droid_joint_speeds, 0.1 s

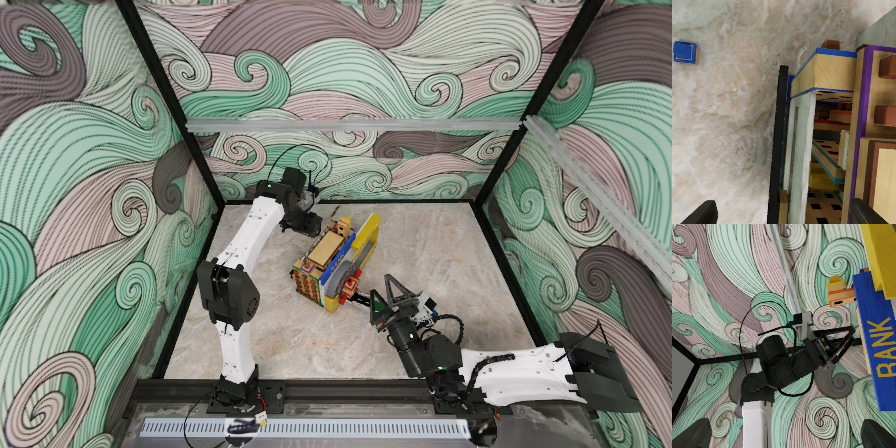R joints 80 64 22 59 59 89, 188 -50 282, 92 35 15, 5 28 -96, 85. L joints -17 113 116 -71 8 7, 429 152 212, 31 -23 -92, -44 -89 8, 74. Camera -116 52 876, 65 1 -76, 0 -100 -1

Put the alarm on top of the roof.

[0.00, 0.00, 0.00, 0.00, 0.00, 0.00, 0.11, 0.21, 0.02, -0.35, 0.52, 0.11, 0.19, 0.22]
